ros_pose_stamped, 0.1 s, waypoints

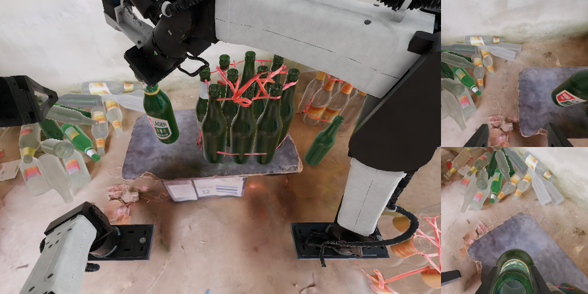R 293 159 285, 41 62 -67, 84 -55 0, 30. L 187 323 315, 81 3 -58, 4 -100 0, 56. Camera -82 -10 543, 56 2 -83, -1 -100 -3
right_pose: {position: {x: 0.2929, y: 0.1591, z: 0.2849}, orientation: {x: -0.805, y: -0.434, z: -0.356, w: 0.191}}
right_gripper: {position: 0.0296}
left_pose: {position: {x: 0.1867, y: 0.3227, z: 0.3146}, orientation: {x: -0.889, y: -0.019, z: -0.457, w: 0.009}}
left_gripper: {position: 0.0562}

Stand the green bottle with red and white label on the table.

right_pose: {position: {x: 0.3284, y: 0.1639, z: 0.2639}, orientation: {x: -0.817, y: -0.432, z: -0.338, w: 0.178}}
right_gripper: {position: 0.0000}
left_pose: {position: {x: 0.1875, y: 0.3220, z: 0.3157}, orientation: {x: -0.889, y: -0.018, z: -0.457, w: 0.009}}
left_gripper: {position: 0.0561}
